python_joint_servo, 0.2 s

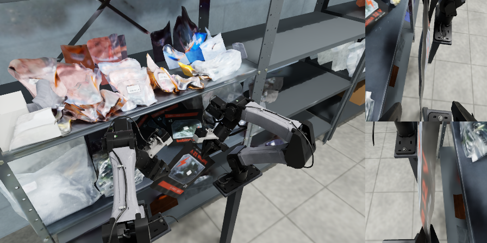R joints 14 37 39 -77 -42 -69, 73 -90 154, 1 71 -71, 100 -2 0, 1. L joints -22 39 54 -84 40 54, 63 93 213, 1 -70 -72, -99 -10 8, 60. Camera -467 357 856, 66 -43 -61, -55 -84 0
right.servo_j([0.239, 0.654, 0.687, -1.345, -0.741, -1.210])
right.gripper.move(0.001)
left.servo_j([-0.387, 0.679, 0.946, -1.469, 0.703, 0.936])
left.gripper.move(0.060)

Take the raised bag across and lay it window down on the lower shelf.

right.servo_j([0.239, 0.652, 0.687, -1.345, -0.741, -1.210])
right.gripper.move(0.000)
left.servo_j([-0.534, 0.654, 0.885, -1.257, 0.592, 0.666])
